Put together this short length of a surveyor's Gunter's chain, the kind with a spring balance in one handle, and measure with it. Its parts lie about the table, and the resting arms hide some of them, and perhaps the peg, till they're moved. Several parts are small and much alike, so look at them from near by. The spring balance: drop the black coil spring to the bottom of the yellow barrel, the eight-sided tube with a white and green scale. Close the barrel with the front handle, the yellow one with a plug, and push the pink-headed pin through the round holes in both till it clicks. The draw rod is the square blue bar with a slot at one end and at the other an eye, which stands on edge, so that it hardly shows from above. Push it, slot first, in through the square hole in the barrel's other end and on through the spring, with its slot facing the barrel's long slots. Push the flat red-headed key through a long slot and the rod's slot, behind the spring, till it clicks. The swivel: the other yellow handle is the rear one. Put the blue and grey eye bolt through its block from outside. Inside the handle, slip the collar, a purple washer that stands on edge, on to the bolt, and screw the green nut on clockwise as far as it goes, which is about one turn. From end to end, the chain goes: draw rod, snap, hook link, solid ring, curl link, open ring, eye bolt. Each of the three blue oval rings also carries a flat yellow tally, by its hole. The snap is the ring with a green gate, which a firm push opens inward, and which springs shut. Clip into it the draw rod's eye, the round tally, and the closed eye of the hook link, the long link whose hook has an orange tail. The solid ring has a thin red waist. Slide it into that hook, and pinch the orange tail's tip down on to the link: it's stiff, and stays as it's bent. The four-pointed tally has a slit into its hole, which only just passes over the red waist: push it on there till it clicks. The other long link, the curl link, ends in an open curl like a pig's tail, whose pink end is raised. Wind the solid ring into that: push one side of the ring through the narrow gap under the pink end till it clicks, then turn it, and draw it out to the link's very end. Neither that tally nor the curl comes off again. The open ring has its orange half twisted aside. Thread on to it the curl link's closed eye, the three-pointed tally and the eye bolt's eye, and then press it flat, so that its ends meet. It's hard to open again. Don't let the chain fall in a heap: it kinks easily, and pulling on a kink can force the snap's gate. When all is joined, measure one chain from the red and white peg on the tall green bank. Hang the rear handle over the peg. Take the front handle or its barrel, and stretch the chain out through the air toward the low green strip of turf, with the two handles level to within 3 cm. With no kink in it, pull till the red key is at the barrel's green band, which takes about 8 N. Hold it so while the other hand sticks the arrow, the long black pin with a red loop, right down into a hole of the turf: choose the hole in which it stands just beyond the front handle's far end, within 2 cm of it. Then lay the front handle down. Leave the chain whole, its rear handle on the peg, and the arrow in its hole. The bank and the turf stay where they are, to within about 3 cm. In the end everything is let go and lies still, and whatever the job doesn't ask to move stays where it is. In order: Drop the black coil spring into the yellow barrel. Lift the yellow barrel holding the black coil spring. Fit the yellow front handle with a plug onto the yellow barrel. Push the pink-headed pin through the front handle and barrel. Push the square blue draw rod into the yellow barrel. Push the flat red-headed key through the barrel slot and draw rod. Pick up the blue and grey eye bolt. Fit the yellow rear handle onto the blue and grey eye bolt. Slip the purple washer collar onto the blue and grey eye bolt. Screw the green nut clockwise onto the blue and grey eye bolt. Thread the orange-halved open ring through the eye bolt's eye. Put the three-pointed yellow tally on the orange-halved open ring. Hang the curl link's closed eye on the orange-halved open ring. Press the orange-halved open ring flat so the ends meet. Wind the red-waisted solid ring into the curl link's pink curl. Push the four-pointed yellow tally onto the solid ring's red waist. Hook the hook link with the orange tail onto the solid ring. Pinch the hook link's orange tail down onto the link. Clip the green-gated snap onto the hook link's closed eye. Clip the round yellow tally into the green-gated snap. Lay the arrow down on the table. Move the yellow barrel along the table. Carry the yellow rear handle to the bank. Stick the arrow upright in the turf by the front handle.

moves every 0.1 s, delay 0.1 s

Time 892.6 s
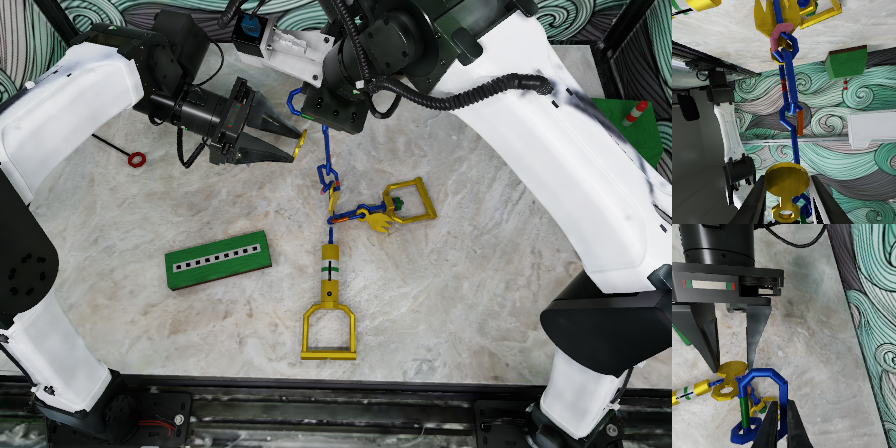C565 R492602341462582543529467590006 L485621335591534478527488596031

L500478496504500494490
L500479495503501494490
L500479495503501494490
L500478495503501494490
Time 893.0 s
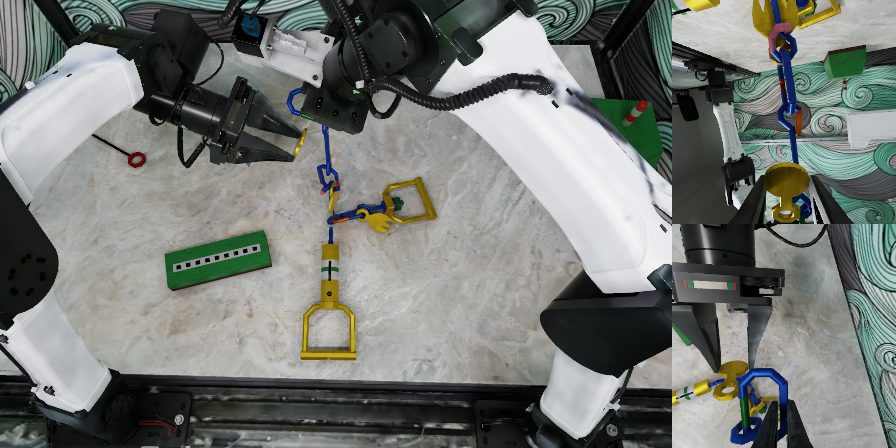C565 R492602341462582543529467590006 L485621335591534478527488596031

L500478495503501494490
L500500500500500500490
hold
hold
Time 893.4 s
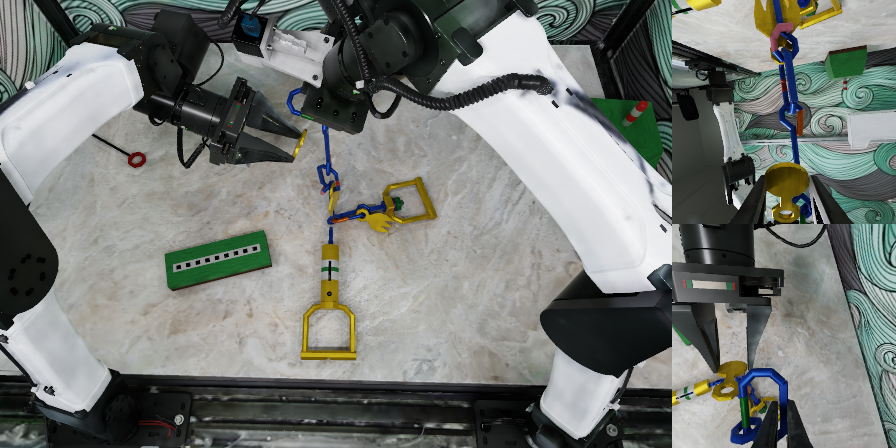C565 R492602341462582543529467590006 L485621334591535478527488596031

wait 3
L500493498501500498490
L500483495504499496490
L500478493505499494490
L500476493505499494490
